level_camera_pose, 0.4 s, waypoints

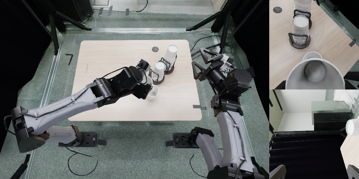R 272 521 366, -43 4 90, -1 100 -5, 91. L 37 592 277, 57 68 47, 75 -19 -64, 75. Camera 837, -1 92 38, 100 1 0
R568630341457504590499600495091 L509648319557568547575481436075

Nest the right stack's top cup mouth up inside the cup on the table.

R571626341457502590500600498091 L511656320548575546576491435073
